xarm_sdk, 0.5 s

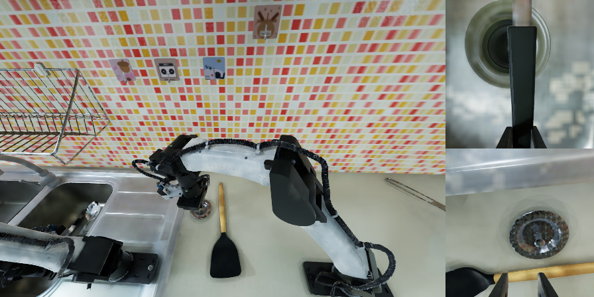R 164 105 78, -2 -4 -100, 99 -11 -1, 27. L 22 618 -107, 26 -2 -97, 0 -100 2, 17. Camera -80 -4 565, 73 6 -68, 5 -100 -3
right.set_servo_cartesian([163.7, 104.8, 77.6, -179.2, 2.6, 83.7])
right.set_gripper_position(249)
left.set_servo_cartesian([22.3, 617.8, -107.1, 179.0, -14.9, 0.4])
left.set_gripper_position(150)

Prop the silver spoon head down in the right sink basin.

right.set_gripper_position(254)
left.set_servo_cartesian([22.5, 614.8, -97.7, 178.9, -14.8, 0.5])
left.set_gripper_position(0)
